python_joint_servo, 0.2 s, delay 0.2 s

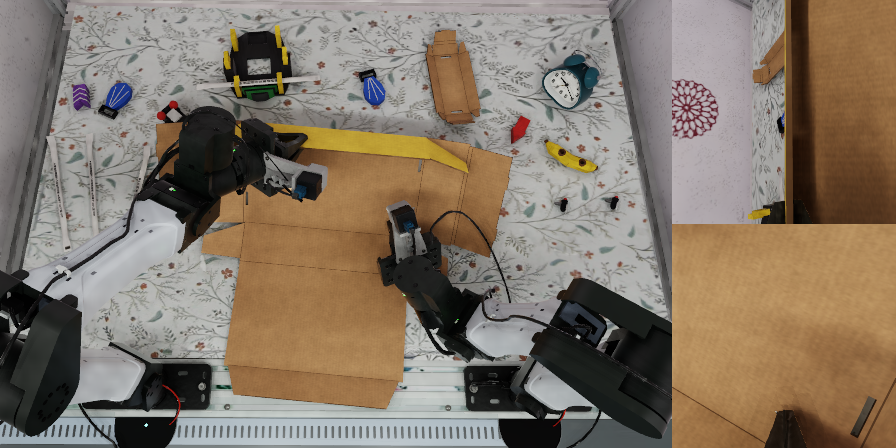R joints 54 91 14 46 31 15, 261 -90 41, 85 29 -43, 35 -94 4, 0. L joints -25 88 46 13 23 78, 363 62 158, 57 -69 -43, -56 6 -83, 3. Camera -6 11 867, 31 -1 -95, 1 -100 1
right.servo_j([0.948, 1.592, 0.251, 0.802, 0.542, 0.266])
right.gripper.move(0.000)
left.servo_j([-0.440, 1.533, 0.805, 0.222, 0.396, 1.364])
left.gripper.move(0.003)

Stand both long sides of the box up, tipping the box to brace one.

right.servo_j([0.956, 1.623, 0.257, 0.944, 0.566, 0.247])
left.servo_j([-0.424, 1.530, 0.753, 0.444, 0.329, 1.393])
left.gripper.move(0.000)
